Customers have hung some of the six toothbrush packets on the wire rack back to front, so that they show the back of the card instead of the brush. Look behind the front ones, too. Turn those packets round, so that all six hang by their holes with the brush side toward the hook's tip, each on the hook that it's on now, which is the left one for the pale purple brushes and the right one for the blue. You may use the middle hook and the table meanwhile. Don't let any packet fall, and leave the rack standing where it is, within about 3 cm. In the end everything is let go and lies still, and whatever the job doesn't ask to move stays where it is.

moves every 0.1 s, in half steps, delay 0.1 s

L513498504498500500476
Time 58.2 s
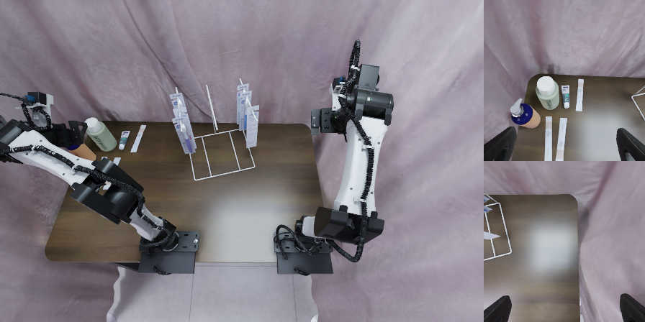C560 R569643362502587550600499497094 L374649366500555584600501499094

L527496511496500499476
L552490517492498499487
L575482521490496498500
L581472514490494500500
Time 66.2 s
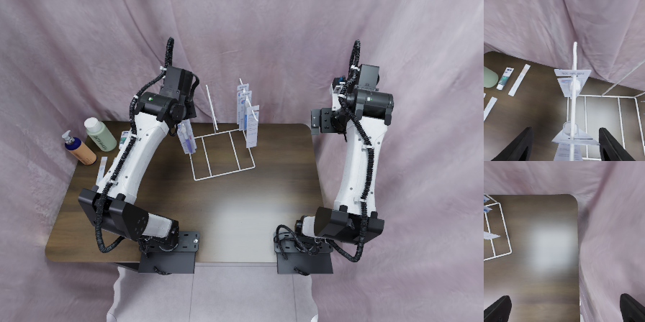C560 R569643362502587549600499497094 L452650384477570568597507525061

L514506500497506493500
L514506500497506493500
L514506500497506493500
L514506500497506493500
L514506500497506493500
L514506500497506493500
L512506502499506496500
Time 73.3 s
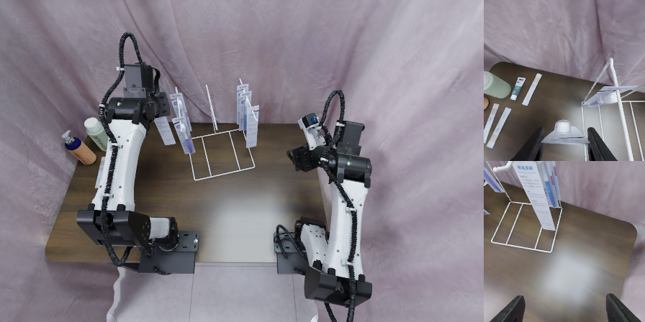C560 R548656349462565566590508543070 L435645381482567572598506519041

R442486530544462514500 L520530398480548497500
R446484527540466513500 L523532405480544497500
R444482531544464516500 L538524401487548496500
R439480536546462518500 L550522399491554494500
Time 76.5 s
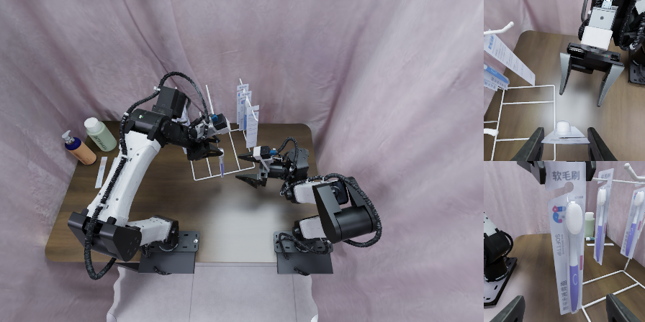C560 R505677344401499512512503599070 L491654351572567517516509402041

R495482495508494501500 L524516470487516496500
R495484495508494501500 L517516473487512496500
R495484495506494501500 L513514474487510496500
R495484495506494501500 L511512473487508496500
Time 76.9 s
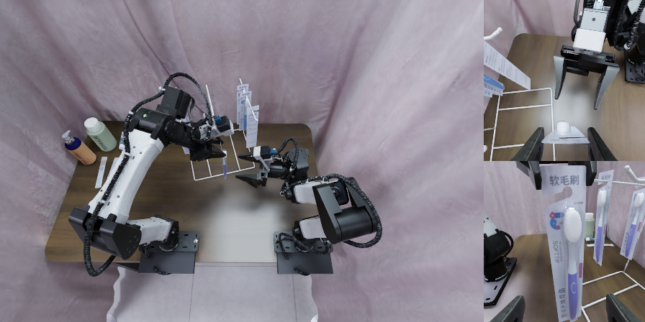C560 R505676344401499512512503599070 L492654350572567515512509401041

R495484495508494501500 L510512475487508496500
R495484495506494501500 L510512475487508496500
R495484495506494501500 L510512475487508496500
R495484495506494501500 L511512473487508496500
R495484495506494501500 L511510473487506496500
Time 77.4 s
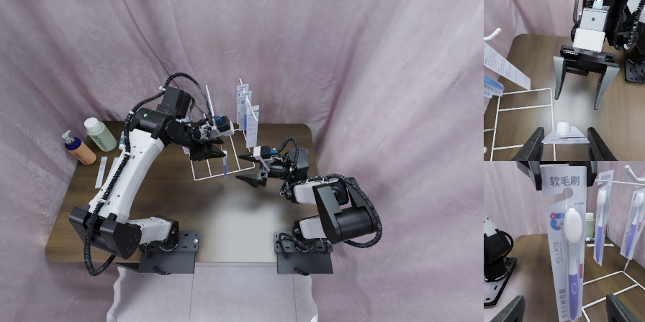C560 R505676344401499512512503599070 L493654350573567514511509401041

R495484495508494501500 L511510473487506496500
R495486495506494501500 L511510473487506496500
R496492497 L508510475487506496500
R498494498 L508512475487506496500
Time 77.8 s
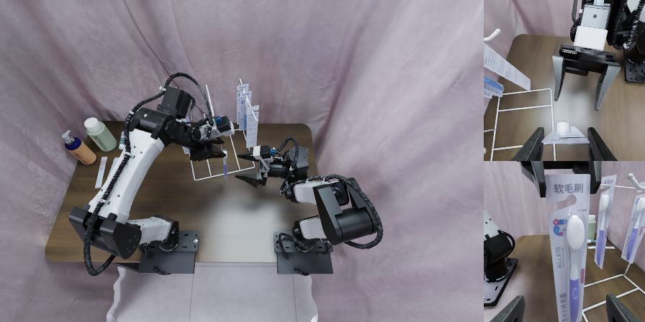C560 R505675344400498510510501600070 L493654350573567514511509401041

R498496498 L506510477487506496500
R498496498 L506510479489504496500
L506510479488504498500
R498496500 L503510480488504498500
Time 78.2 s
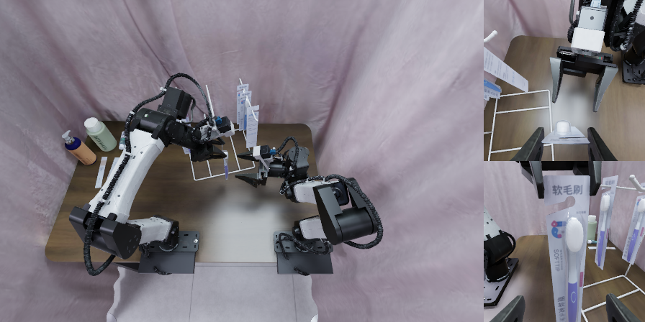C560 R505675344400498509509501600070 L493655349574567513510508401041

L503510480490504498500
R498496500 L503510480490504498500
L503510480490504498500
L503510480488504498500
L503510480490504498500
L503508482490504498500
L503506482490502498500
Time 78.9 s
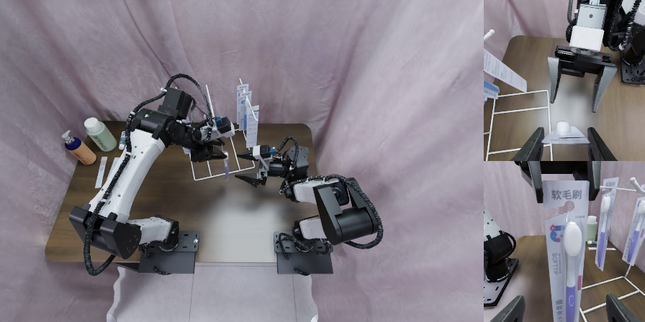C560 R504674344400498509509500600070 L493655349574566512510507401041

L503506482492502499500
L503506484492502499500
L503506484492502499500
L503504484492502499500
L503504484492502499500
R480500500498492500495 L501502492496502499500
R457500501496484499495 L500500500500500500500
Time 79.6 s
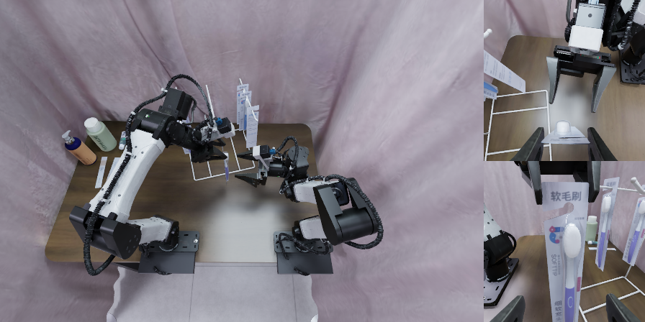C560 R504674343400498508508500600068 L494655349574566511510506401041

R443502502496478499494
R442510506492480499494
R456510506494486499495
R469508505496490499500
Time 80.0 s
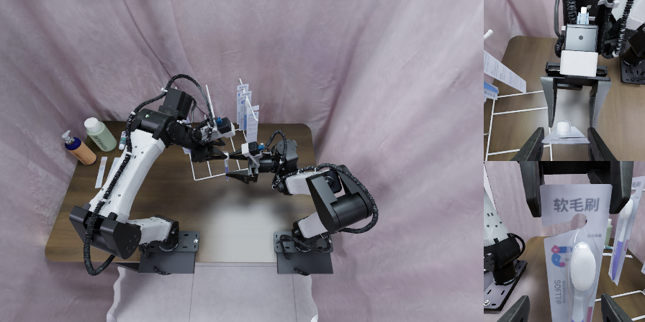C560 R494674344400498494494501600060 L494655349574566512510507401041

R485506505
R493506505
R499508506496502499495
R499508504496502499495
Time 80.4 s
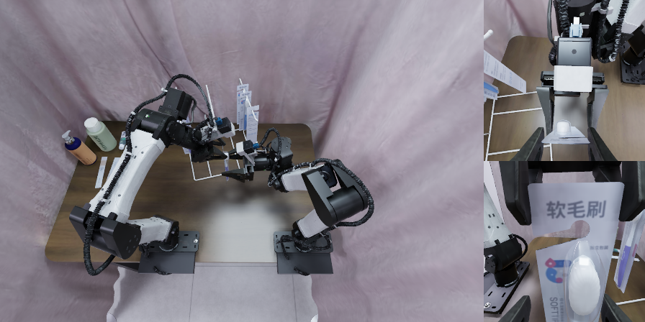C560 R493673344400498492492501600059 L494655349574566512510507401041

R499508504496502499494
R499508504496502499494
R499508504496502499494
R499508504496502499494
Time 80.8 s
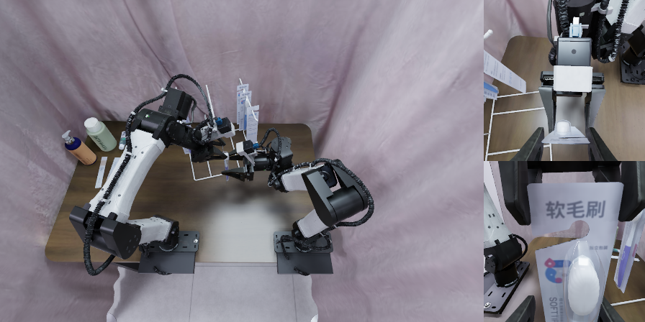C560 R493673344400498492492501600051 L494655349574566511509506401041

R499508504496502499494
R499508504498500500494
R499506504498500500494
R500502502500500500494
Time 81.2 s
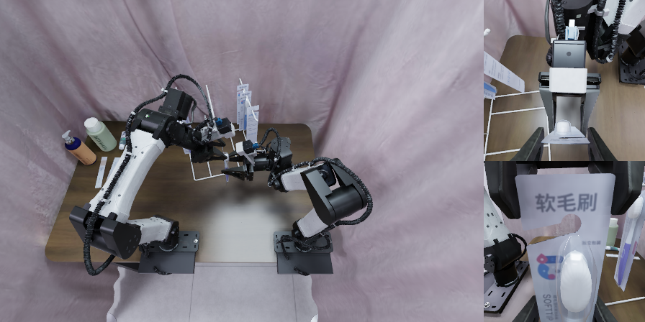C560 R493674344400499493493502600043 L494655348574566511509506401041

R500496500502500500494
R500496500502500500494
R500496500502500500495
R500496500502500500495
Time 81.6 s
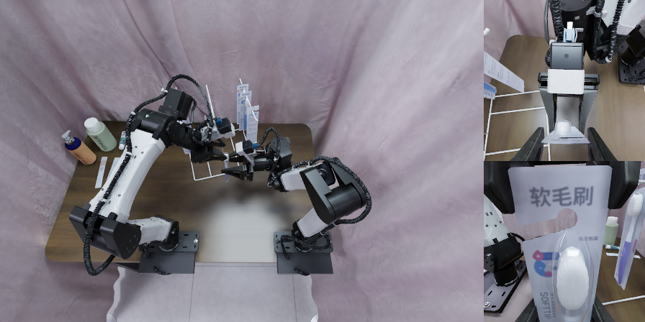C560 R493675344400499493493503600040 L494655348574566511509505401041

R500496500502500500507 L500500502502500500540
L500500502502500500540
L500500500500500500523
hold
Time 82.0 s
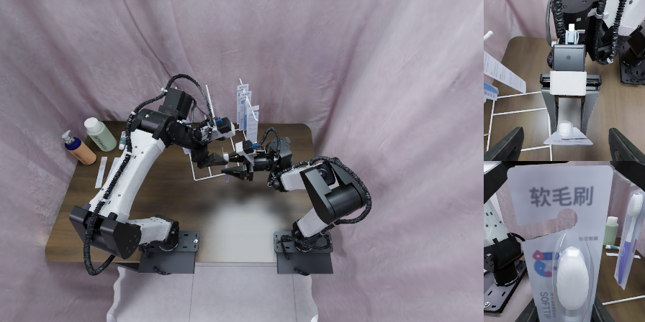C560 R493675344400499493493503600040 L494655349574566512509507401080

L498502498
L499502496
L482488501498490498500
L465472504497482493500
L446454505498472489500
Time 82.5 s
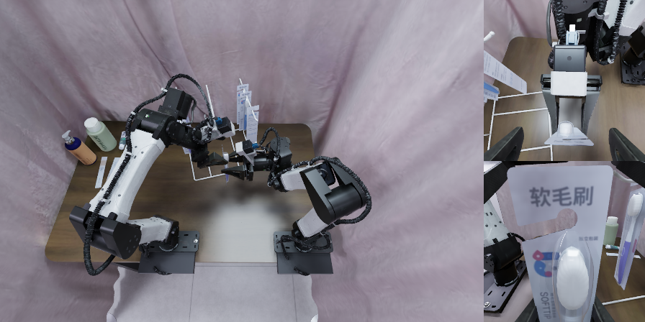C560 R493675344400499493493503600040 L493655350574566513511507401080

L435434499497466483500
L450432483497474481500
L448440483497470481500
L443454488494466479500
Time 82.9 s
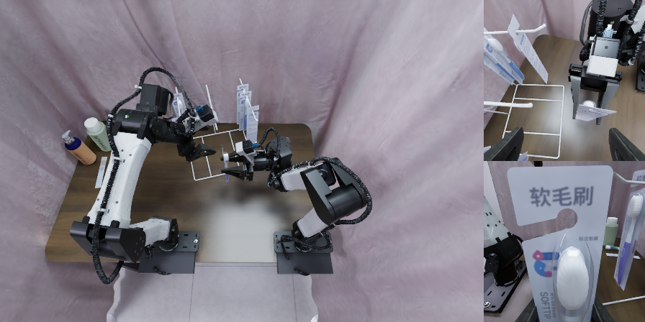C560 R493674344400499493493502600040 L482647354574561530531509405080

R490498500500504502500 L429462500496460479500
R482496501498510502500 L424466505498458477500
R484496501498510502500 L456474494497474483500
R470492509498524502500 L457482492497474483500
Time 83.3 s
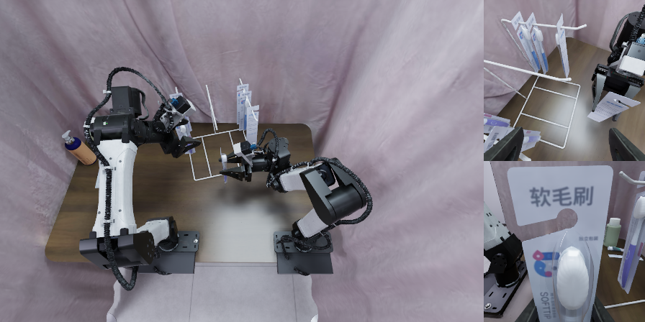C560 R491674343400499492492502600040 L469644358569556547551508415080

R455490512498536502500 L450488495499472482500
R459494511496534501500 L454490494499474484500
R465500516492544499500 L452494494501474484500
R468506523490552498500 L448492497503472484500
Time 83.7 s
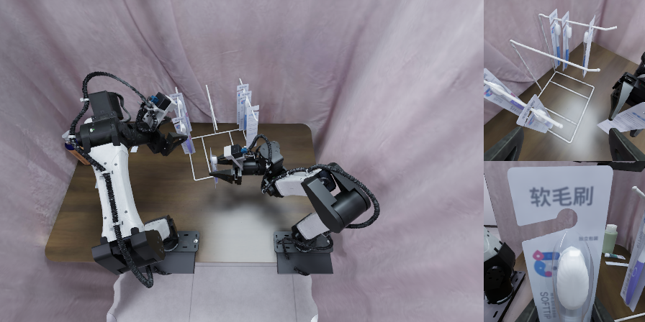C560 R483671340400497499499499600041 L459643360563552558565506424080

R475510518490546498500 L454494498504474487500
R483514515491548496500 L448492497506472487500
R490518521489556496500 L444492496508470487500
R495518515491548496500 L450492495508474487500
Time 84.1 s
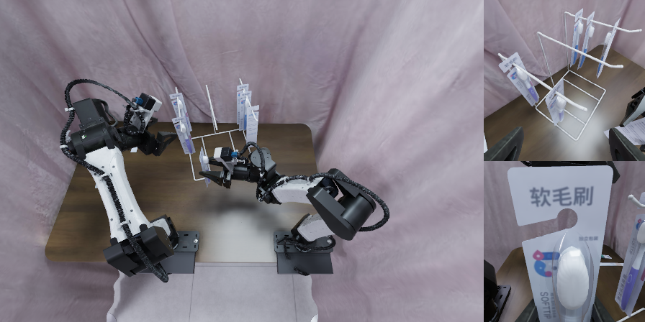C560 R475668338402497518518500598041 L446643361552548570579505439080

R501514516492550497500 L446492493510474490500
R508518524492558497500 L443492490512472490500
R511518520492550497500 L449492487510474490500
R514512525494552497500 L450492483512474492500
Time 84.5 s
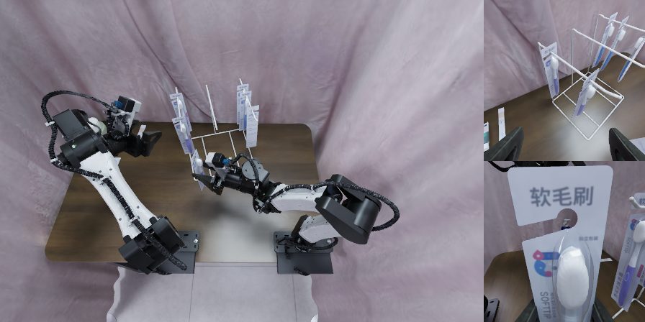C560 R471667335406498534534501594041 L434644360539545580589504454080

R518510536494558497500 L445490480514472492500
R517506531496552499500 L454492482512474492500
R514492533498554502500 L467492482511480494500
R512478545499562504500 L475490483511484494500
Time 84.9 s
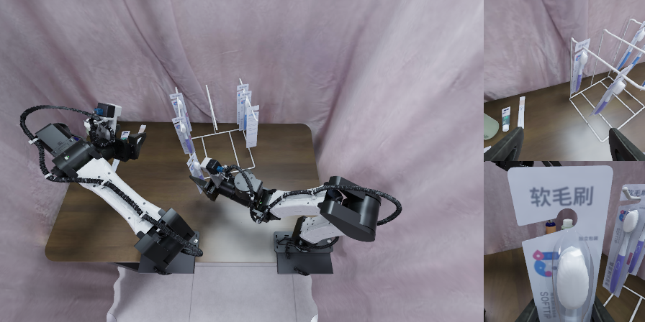C560 R471669336414502552552501586041 L424644358527541587595505468080

R505470550499566504500 L484490487509490494500
R500474555499570504500 L497492491507496493500
R499488563498572502500 L511492496505502493500
R497496562496572499500 L513494496503502494500
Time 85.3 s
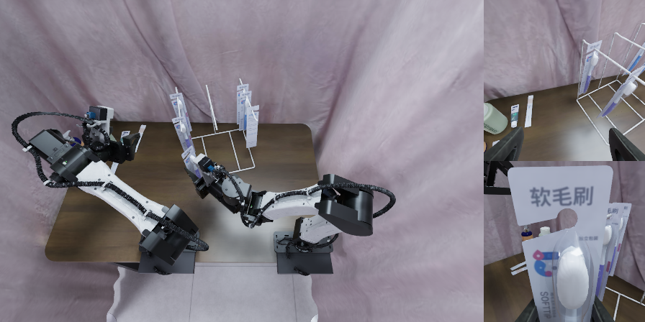C560 R467663339428499569569501572041 L421643357522539589596505474080

R496500558496572499500 L511496496503502494500
R497502552498570502500 L511496496503500494500
R498512544498570502500 L511496496503500494500
R503522539496566499500 L511496494503502494500
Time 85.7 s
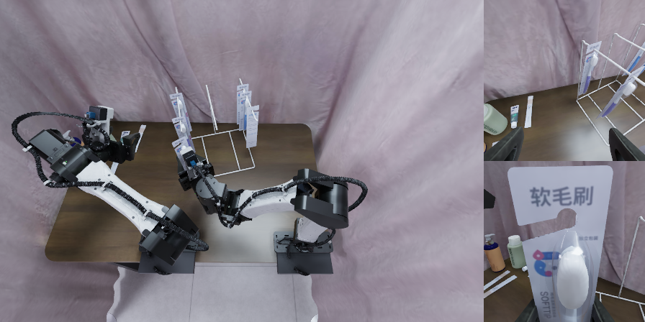C560 R460660346455499589589502545041 L421643357522538590596505474080

R509522528498552500500 L513496494503502494500
R516522525498536500500 L513496494503502494500
R516526523498524498500 L513496494503502494500
R510526524498516498500 L513496494503502494500
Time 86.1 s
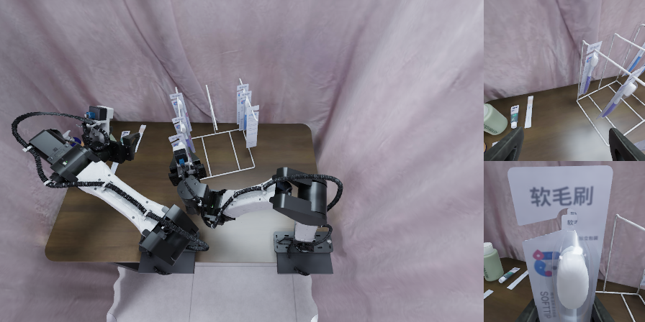C560 R460661349471499596596501529041 L421643357522538590596505474080

R503526527498514498500 L513496494503502494500
R501526527498512498500 L513496494503502494500
R503526529498512498500 L513496494503502494500
R506524525498510498500 L513496494503502494500
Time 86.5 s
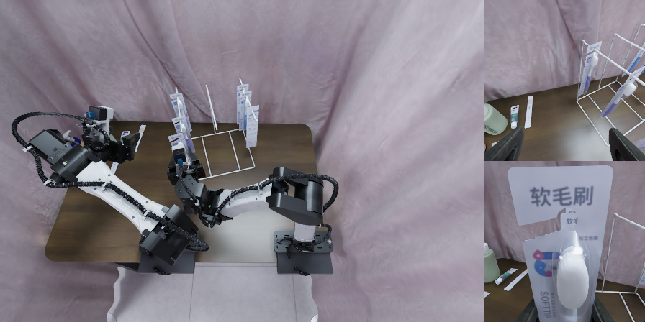C560 R458661350472499596596501528041 L421643357522538590596505474080

R506524521498510498500 L511496494
R505524517498508498500 L509498495
R505524517498508498500 L507500497
R505524517498508498500 L505502497
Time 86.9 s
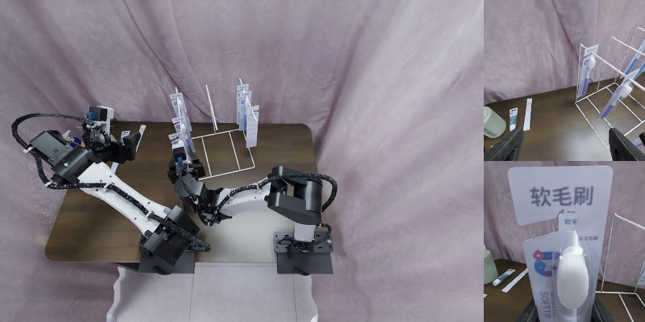C560 R459662351473499596596501527041 L422642357523536590596505473080

R505524517498508498500 L505504497
R505524517498508498500 L505504497
R506520513498508500500 L503504496
R505510507 L503504496
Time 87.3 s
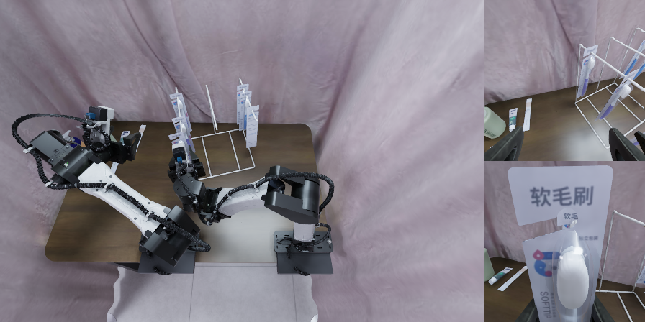C560 R459664352475500597597499525041 L422642357523536590596505473080

R504500503 L505504497
R502498502 L504504499
R502498500 L505504497
L505504497
